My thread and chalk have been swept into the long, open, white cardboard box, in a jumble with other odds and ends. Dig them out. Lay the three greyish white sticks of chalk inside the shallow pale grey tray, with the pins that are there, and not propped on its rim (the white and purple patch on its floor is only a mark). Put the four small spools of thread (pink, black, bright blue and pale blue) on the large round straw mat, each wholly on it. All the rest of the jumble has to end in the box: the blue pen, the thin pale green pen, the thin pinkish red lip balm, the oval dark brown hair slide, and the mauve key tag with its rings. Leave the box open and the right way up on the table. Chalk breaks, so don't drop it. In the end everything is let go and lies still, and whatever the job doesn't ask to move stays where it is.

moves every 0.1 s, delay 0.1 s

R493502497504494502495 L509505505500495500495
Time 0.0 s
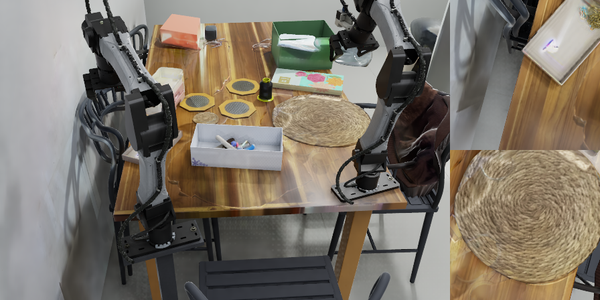C537 R593645560488589544595498531092 L425649507488590541595498532092

R487505494507488503495 L518510509499490499495
R482507488509483505491 L529515513499489499491
R479503487512481506492 L531513514501487500492
R478502487513481507495 L529511514502486500495
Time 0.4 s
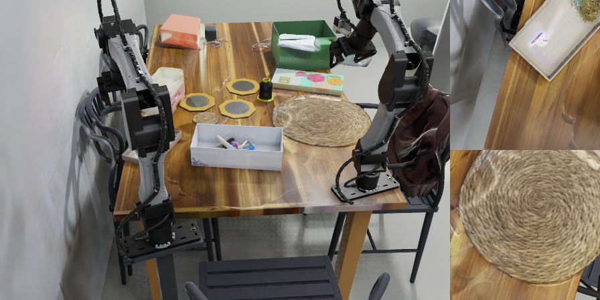C537 R591650556482587545592499540082 L435655510489593536594498534082

R477503488512481507491 L528511514502486500491
R476504488511480508495 L528512515502486500495
R475504488511480508495 L530514516501487500500
R480500492509484506500 L518511512501488500500
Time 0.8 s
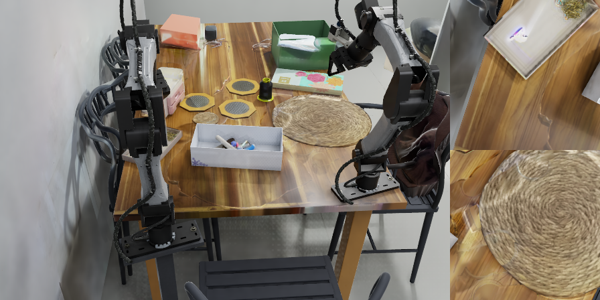C537 R586654552470583548584500554075 L447659514487593535592498540076

R480499492509484507495 L517512513500488500495
R479500491510483508492 L520514514500488500495
R477506486509481509493 L529517516499490500491
R482501489508485507500 L521513512500492499494
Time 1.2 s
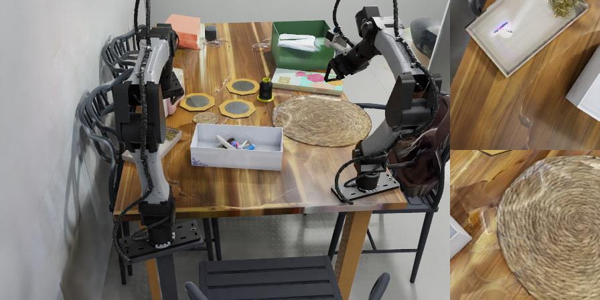C537 R582658548460578547576500565066 L456663518485594532589498545069

R481499489509485508492 L519513512500490500491
R480500489509484508495 L522513512500490500492
R479505485508482509495 L530517515499490500495
R478504483508481510491 L535518517499490499491
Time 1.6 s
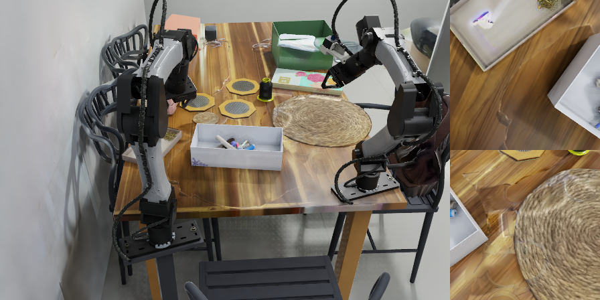C537 R578661544450574545567500574059 L465669521485595528587499550059

R477504483509480511495 L533515518500489499492
R478504483509480511495 L533511519501489499495
R478503483509480511491 L533511519501489499491
R478503483508480512495 L533513518501489499495
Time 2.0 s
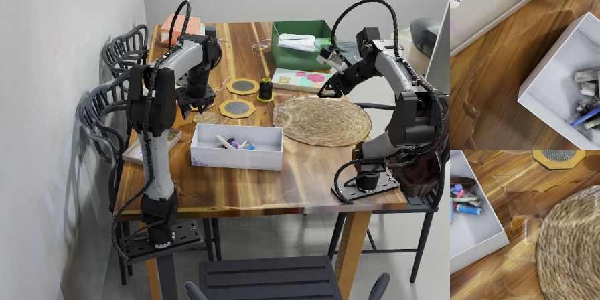C537 R574665539438568539554501584048 L478675525485596524583499555047

R478503482508481512495 L533514517500489500500
R479503482507481512491 L532514516500490500491
R480502482506482512495 L530512515500491500491
R482501484506484511494 L524511512500492500494
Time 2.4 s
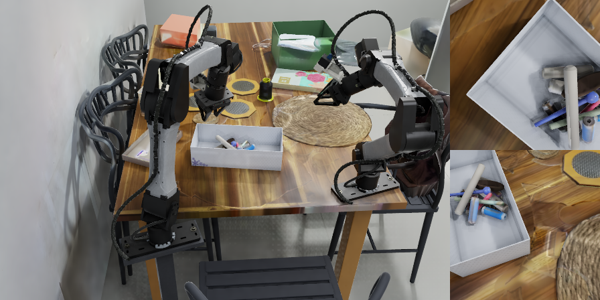C537 R569669535427560532541501591038 L490681530485596522579499561036

R484500486505486510500 L519508510500493501500
R487497489504489508500 L510504506500494501500
R488496490503490507495 L508503505499495502495
R489497490503491507495 L507503504499496502495
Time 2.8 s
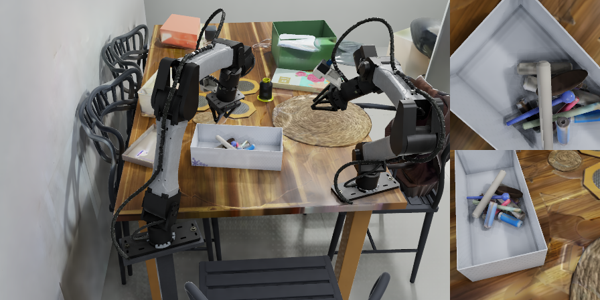C537 R566670533422556527533500594033 L496683534485597522576497564033

R490499490502492506500 L508504504499497502500
R491499490501493506500 L506505501498498502500
R492497491501493506500 L505505500498498502500
R492498491501493506500 L505503501499498502500
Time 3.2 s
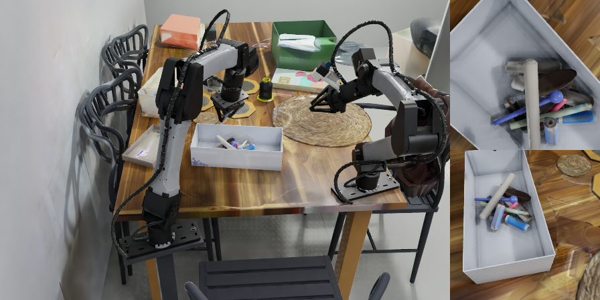C537 R565672532420554524529500596030 L499685536486597521575497566031

R492498491501493506500 L505504501498498502500
R492499492500494505500 L505504501498498502500
R493497493500494505500 L502503500498498502500
R494496494501495505500 L500502498498499503500
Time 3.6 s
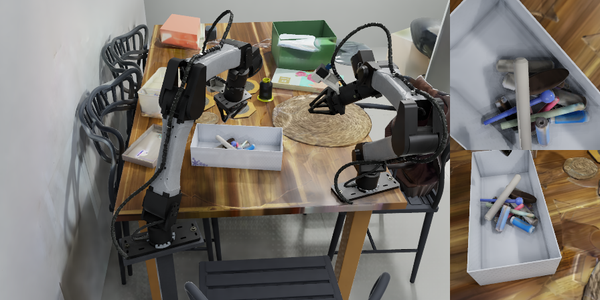C537 R564672531418553522526500597030 L502686537486597521574496567031

R495496494500496504500 L498501497498499503500
R495496495500497504500 L498501497498499503500
R496496495500497504500 L498501497498499503500
R496497495500497503500 L498501497498499503500
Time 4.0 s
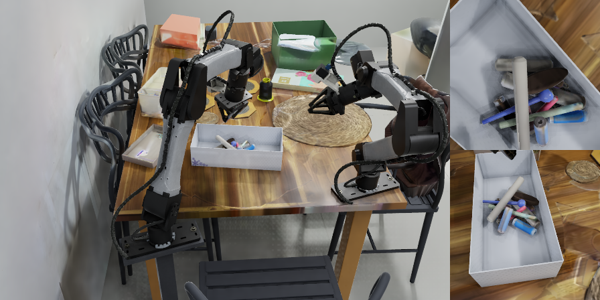C537 R563672530417552521524500597030 L502686537485597521574497567031

R497498496500498502500 L498501498
R498498498 L497501498
R500499499 L497500499
hold
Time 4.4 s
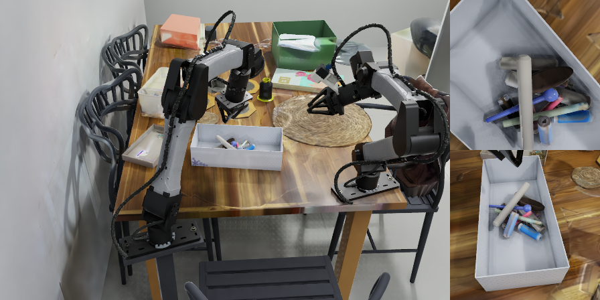C537 R563672529415550519522501597030 L501686536483597519574499567031

hold
hold
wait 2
L504510501501500497500
L508521502501499495500
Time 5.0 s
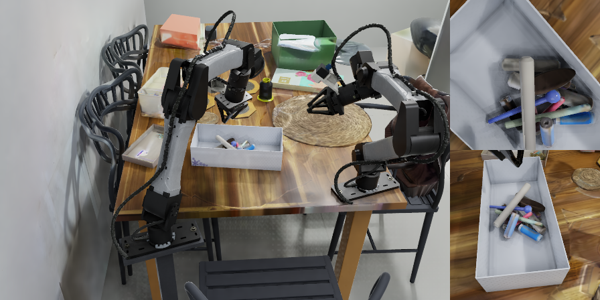C537 R563671529415550519522500598030 L501686536483597519574500567031

L508535499500498495500
L510540498499498494500
L510529499500499494500
L511526501501499494500
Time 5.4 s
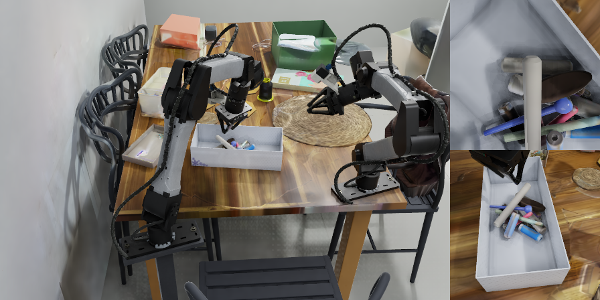C537 R563672529415550519522500598030 L501698535483597517573501569031

L509525501501500495500
L507527499499500496500
L506525498499500496500
L506522499499500496500
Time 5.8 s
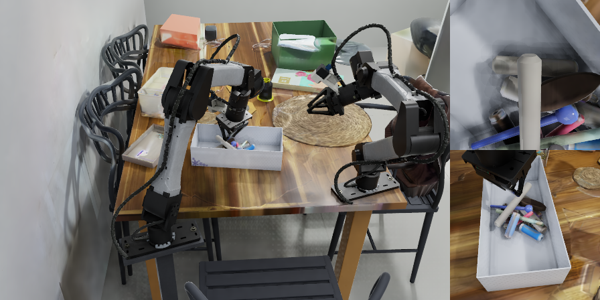C537 R563672529415550519522501598030 L502704535484597518572499569031

L505520498499500497500
L505516498499500497500
L504515498498500497500
L504515497498500498500
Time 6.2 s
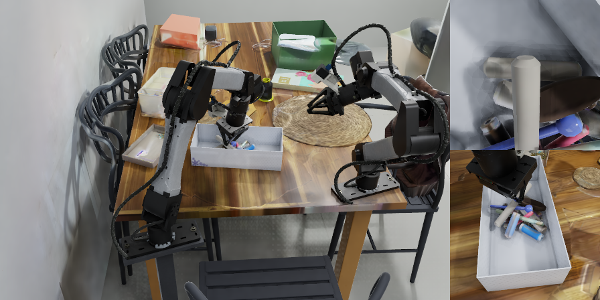C537 R563672529415550519522501598030 L503707535485597518572498569031

L503516496498500498500
L502515495498500498500
L502513495498501498500
L503512496498501498500
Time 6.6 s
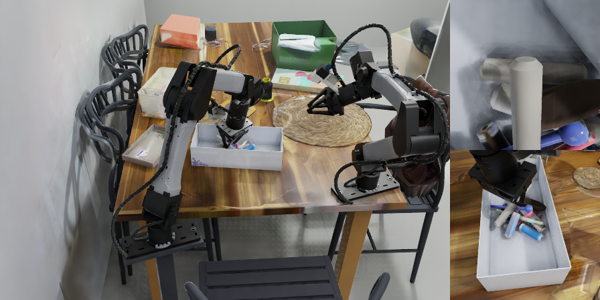C537 R563672529415550519522501598030 L503710535485597518572498569031

L503511496498501498500
L502510496497501498500
L502509495497501498500
L502508495497501498500
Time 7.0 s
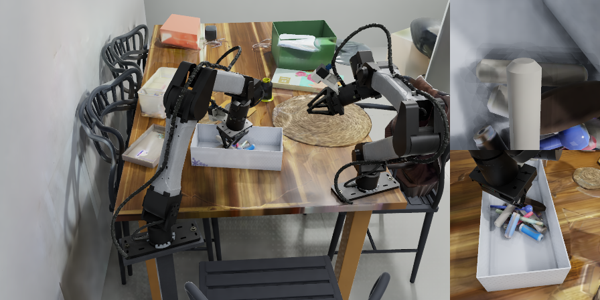C537 R563671529415550519522501598030 L503711535485597518572498569031

L502507495497500498495
L502507495497500498495
L501506496498500499491
L501505497499500499491
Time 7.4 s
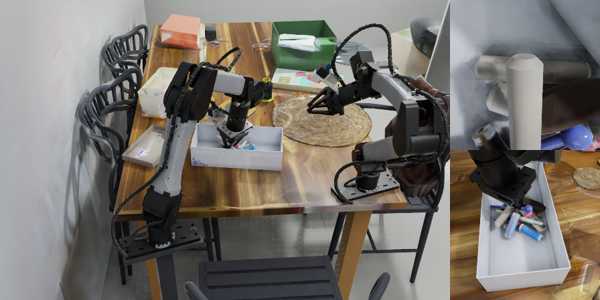C537 R563671529415550519522501598030 L503712534486598517572498569024

L500502499499500500491
L501500500500500500491
L500499501500500500492
L500498501500500500494
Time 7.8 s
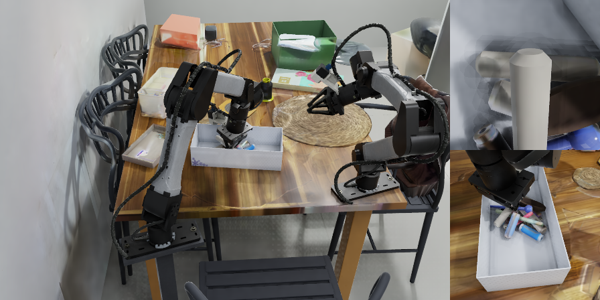C537 R563671529415550519522501598030 L503713534486598516572499569014

L500498501500500500495
L500498501500500500495
L501498501500500500506
hold
hold
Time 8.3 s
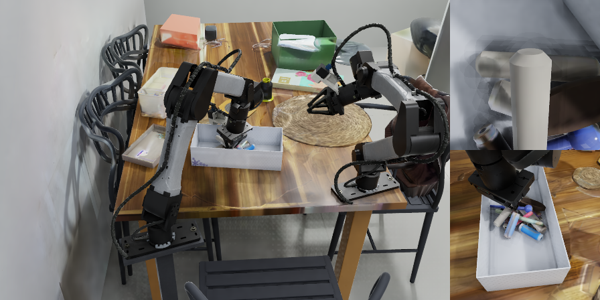C537 R563672529415550519522501598030 L503713534486598515572499569014

hold
hold
hold
hold
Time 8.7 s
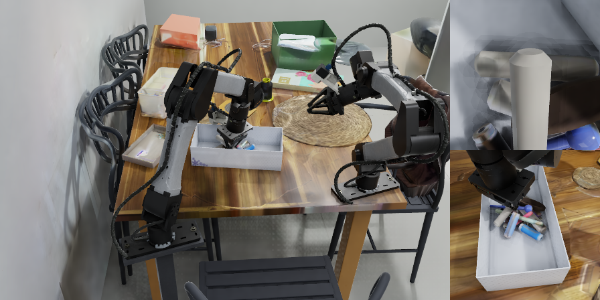C537 R563672529416550519522501598030 L503713534486598515572499569014

R501501505499503499500 L498495498
R503502509499506498500 L496490495498500501500
R495506511498509494500 L496476494
R486510511498511491500 L496462495499501501500
R476513508498510488500 L495452498500503500500
